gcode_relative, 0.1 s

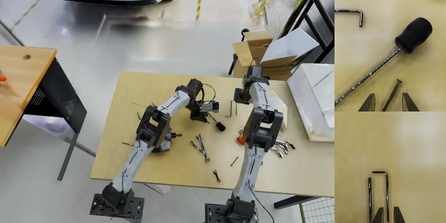R 552 -316 56, 33 -4 -94, -13 -99 0, 14. L 447 -135 25, -7 -63 -77, -100 10 1, 33. Camera -109 30 918, 54 3 -84, 8 -100 1

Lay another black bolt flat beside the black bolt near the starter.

T1 G91 G1 X0.0 Y0.0 Z0.0 A0.0 B0.0 C0.0 S13.2
T2 G91 G1 X-1.5 Y1.9 Z-3.8 A-0.3 B-0.4 C-0.3 S33.4
